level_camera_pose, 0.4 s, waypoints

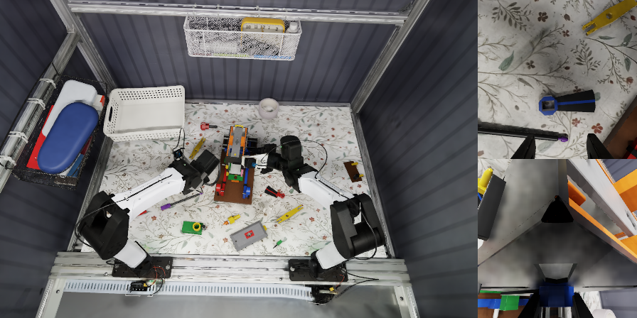R 56 825 480, -76 41 51, 9 -71 70, 27. L -160 886 399, -19 89 42, 85 -6 52, 45. Camera 981, 1 88 48, 100 -2 0
R514706370424541551509429570027 L460721350481589542585494552045

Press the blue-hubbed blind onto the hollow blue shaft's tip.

R514706370424541551509429570000 L458727347475591534582501557045
